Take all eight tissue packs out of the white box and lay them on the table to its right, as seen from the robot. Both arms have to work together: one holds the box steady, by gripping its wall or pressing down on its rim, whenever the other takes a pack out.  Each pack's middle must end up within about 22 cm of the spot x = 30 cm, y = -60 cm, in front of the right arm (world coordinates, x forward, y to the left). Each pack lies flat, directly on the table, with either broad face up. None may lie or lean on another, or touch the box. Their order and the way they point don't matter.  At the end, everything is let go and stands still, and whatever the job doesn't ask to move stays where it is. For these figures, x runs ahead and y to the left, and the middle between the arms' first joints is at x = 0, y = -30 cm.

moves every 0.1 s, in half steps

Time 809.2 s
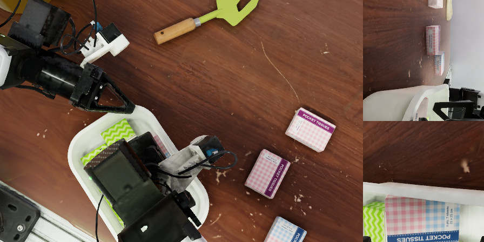C577 R488672270501591542555534424082 L479670294588533465527406480004

R483556528 L493520506502496511500
R484550526 L494520504502496511500
R486546520 L494520504502496511500
R489544517 L494520504502496511500
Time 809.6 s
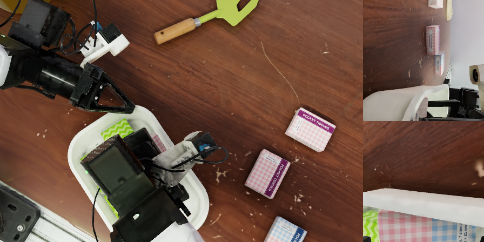C577 R486678273502590543554535424082 L479670294588533465527406480004

R494536511 L494520504502496511500
R498530506 L494520504502496511500
R501526503 L493520506502496511500
R503526499495502496500 L494520504502496511500
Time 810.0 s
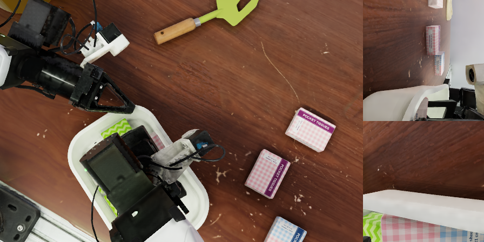C577 R485679274501590544554537424082 L479670294588533465527406480004

R503526499495502496500 L494520504502496511500
R503522499495502496500 L494520504502496511500
R502512501 L494520504502496511500
L493520506502496511500
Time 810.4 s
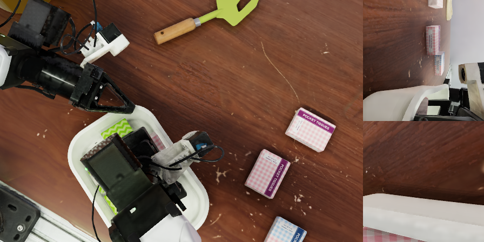C577 R485682274503590543554534423082 L479670294588533465527406480004

R499502502500500500466 L493520506502496511500
R500504500500500500466 L494520504502496511500
R499502502500500500483 L493520506502496511500
R500502500500500500487 L494520504502496511500
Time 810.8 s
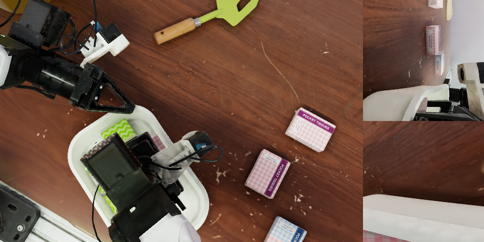C577 R485682274503590542554534423063 L479670294588533465527406480004

R500476500500500500487 L494520504502496511500
R500448500500500500487 L494520504502496511500
R503416499 L493520506502496511500
R507392494 L494522504502496511500
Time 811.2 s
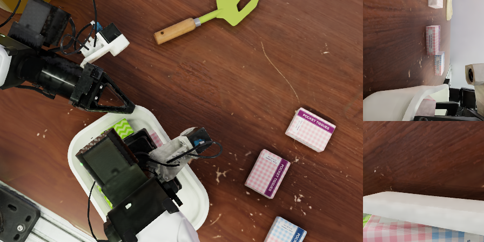C577 R485678275504591542554533423063 L479670294588533465527406480004

R516370487 L494520504502496511500
R523354479 L494520504502496511500
R520390480 L494520504502496511500
R520434480 L494520504502496511500
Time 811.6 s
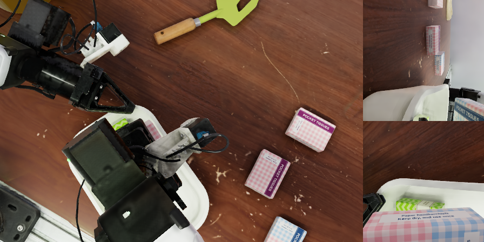C577 R485660275502590544554536424063 L479670294588533465527406480004

R520474480 L494520504502496511500
R516486485 L494520504502496511500
R512482492 L494520504502496511500
R508480495 L494520504502496511500
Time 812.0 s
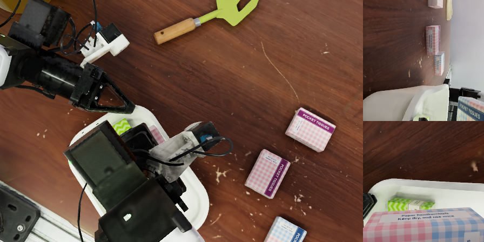C577 R486660273505591541554532423063 L479670295588533465527406480004

R505480498 L493520506502496511500
R502484501 L494522504502496511500
R501492503 L494520504502496511500
L494520504502496511500
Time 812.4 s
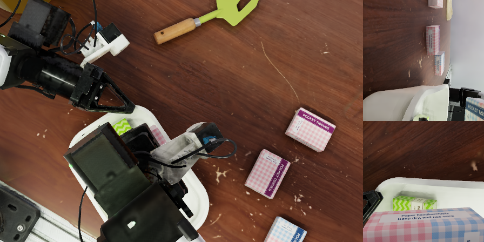C577 R487657272503590543554534423063 L479670295588533465527406480004

R499504502 L493520506502496511500
R497504501 L494520504502496511500
R497504501 L494520504502496511500
R499504502 L494520504502496511500
L494520504502496511500
L494520504502496511500
L493520506502496511500
L493520506502496511500
L494520504502496511500
R527502495497494497490 L494520504502496511500
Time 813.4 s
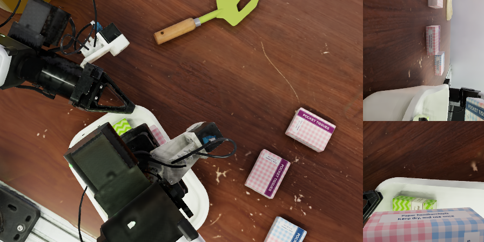C577 R487657272503590543554534423063 L479670295588533465527406480004

R555502489495490492490 L494520504502496511500
R580502481492486488490 L493520506502496511500
R586492477491482490490 L494520504502496511500
R580488475491478490490 L494520504502496511500
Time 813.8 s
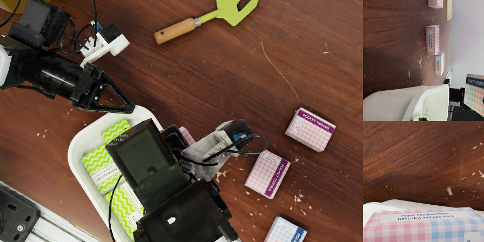C577 R500658272508591540559528425063 L479670295588533465527406480004

R580492470489476489490 L494520504502496511500
R580500468486476486490 L494520504502496511500
R581506466485474488490 L494520504502496511500
R581512466485474488490 L494520504502496511500
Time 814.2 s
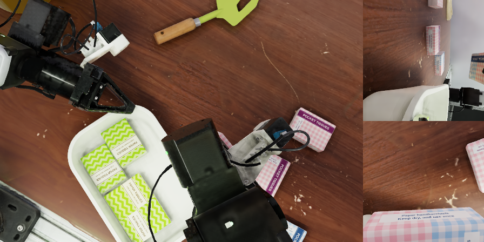C577 R513657269510592537566522428063 L479670295588533465527406480004

R579518466485474488490 L494520504502496511500
R574526468487474489490 L494520504502496511500
R571532471487474489490 L494520504502496511500
R567536476489474489490 L493520506502496511500
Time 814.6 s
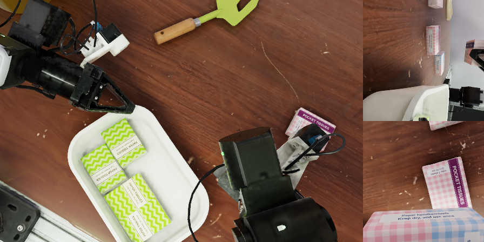C577 R528661265514594530573511433063 L479670295588533465527406480004

R566534484493476491490 L493520506502496511500
R565534486495476492490 L494520504502496511500
R564532488494476493490 L494520504502496511500
R564532490496474494490 L494520504502496511500
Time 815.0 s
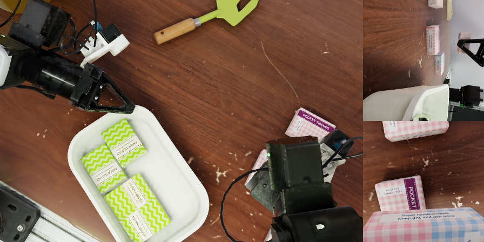C577 R543669261518595525579501439063 L479670295588533465527406480004

R563532492496474492490 L493520506502496511500
R561536491496474492490 L494520504502496511500
R558540494498476493490 L494520504502496511500
R543552499500478496490 L494520504502496511500
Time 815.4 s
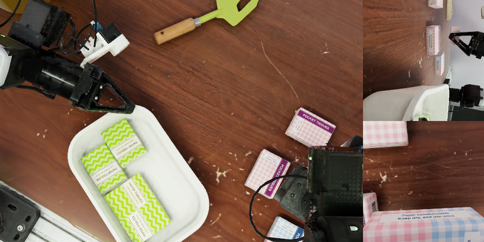C577 R555675257521595522584494446063 L479670295588533465527406480004

R527566502501482498490 L494520504502496511500
R507564509502486501490 L494520504502496511500
R498558512503490503490 L493520506502496511500
R492536514505492504490 L493520506502496511500
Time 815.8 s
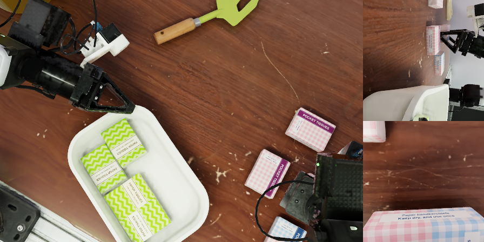C577 R558684256522595522587491451063 L479670295588533465527406480004

R491520514505496504490 L494520504502496511500
R492510510505498504521 L494520504502496511500
R490508503500498504521 L494522504502496511500
R490504498500498504515 L494520504502496511500
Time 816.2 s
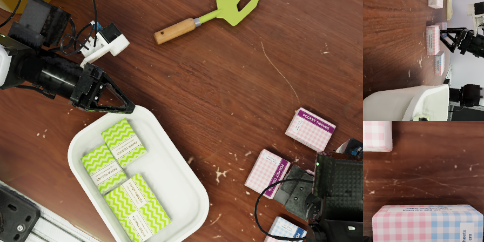C577 R558684258522594525587492451082 L479670295588533465527406480004

R491498496 L494520504502496511500
R488464493 L494520504502496511500
R483430489 L493520506502496511500
R460414492500490506500 L493520506502496511500
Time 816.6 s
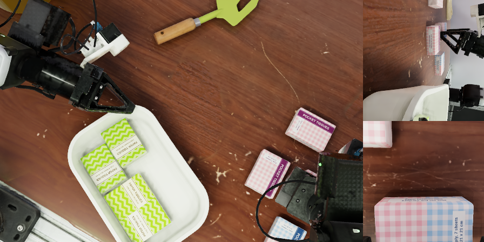C577 R558679258522594525587492452082 L479670295588533465527406480004

R440416495500480506500 L494520504502496511500
R418448486493470506500 L494520504502496511500
R408470478487464506500 L494520504502496511500
R407476480489464507500 L494520504502496511500
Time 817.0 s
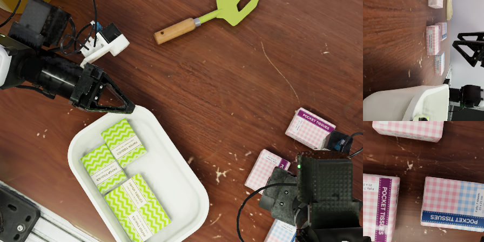C577 R547670258518595527594492465082 L479670295588533465527406480004

R406470488493462506500 L494520504502496511500
R405466492495462507500 L494520504502496511500
R404466494497462507500 L493520506502496511500
R405470492495462507500 L493522506502496511500
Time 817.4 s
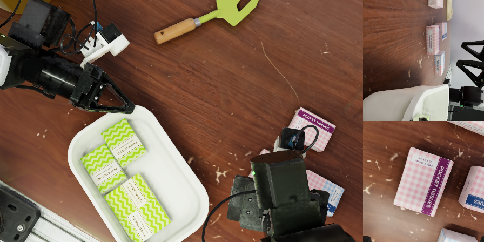C577 R534666258512595528599492485082 L479670295588533465527406480004

R405478490495462507500 L494520504502496511500
R404486489493460506465 L494520504502496511500
R402496489492460505465 L494520504502496511500
R402504487490460505482 L493520506502496511500
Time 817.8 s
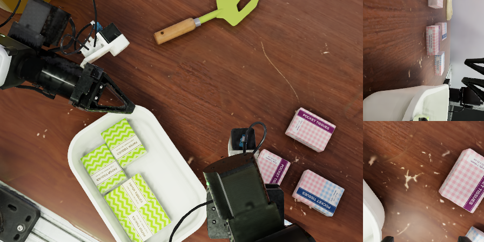C577 R520663257505595530600493506048 L479670295588533465527406480004

R402506487490460505500 L493520506502496511500
R402506487492462505500 L494520504502496511500
R402504489492460505500 L494520504502496511500
R400504488492460505500 L494520504502496511500
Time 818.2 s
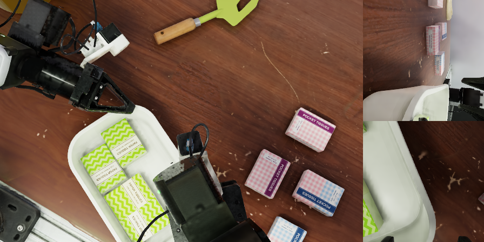C577 R506663257498596528596494527048 L479670295588533465527406480004

R399504490492460505500 L493520506502496511500
R406504488492462505500 L494520504502496511500
R418506486492466505500 L494520504502496511500
R430506487492472504500 L494520504502496511500
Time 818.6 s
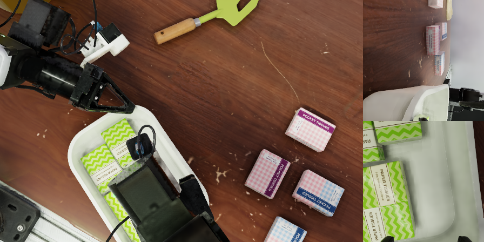C577 R493664257493596526590495544048 L479670295588533465527406480004

R451506488492480504500 L494520504502496511500
R457506488492482504500 L494520504502496511500
R462506488492484504500 L493520506502496511500
R460506487492484504500 L494522504502496511500
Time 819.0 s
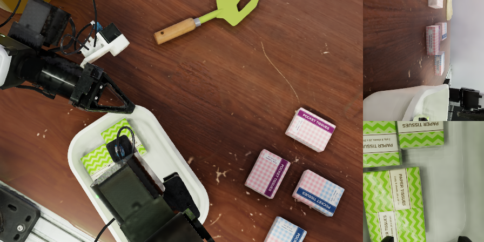C577 R489664257491596525586495550048 L479670295588533465527406480004

R460506487492486504500 L494520504502496511500
R464506487492488504500 L493520506502496511500
R466506487492488504500 L494522504502496511500
R466506487492488504500 L494520504502496511500
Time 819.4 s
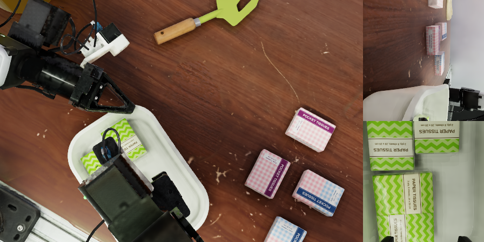C577 R485664257489596524584496555048 L479670295588533465527406480004

R466506487492488504500 L494520504502496511500
R471506487492490504500 L494520504502496511500
R477506487492492504500 L493520506502496511500
R483506487493494502500 L494522504502496511500
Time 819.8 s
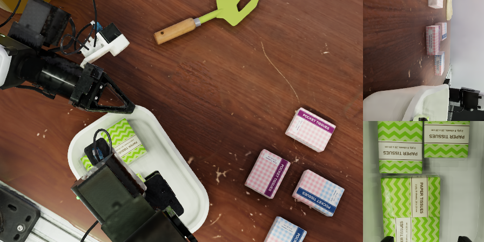C577 R483664257488596524582496557048 L479670295588533465527406480004

R485506488493496502500 L494520504502496511500
R485506488493496502500 L493520506502496511500
R485506488493496502500 L493520506502496511500
R487506489493498502500 L494520504502496511500
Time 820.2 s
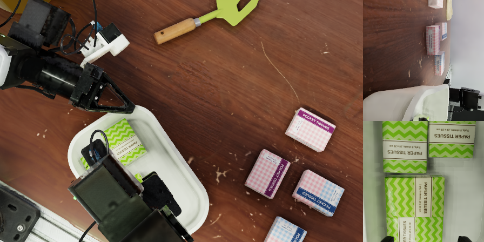C577 R482664256488597523581497558048 L479670295588533465527406480004

R492504493 L494520504502496511500
R495502496 L494520504502496511500
L494520504502496511500
L494520504502496511500
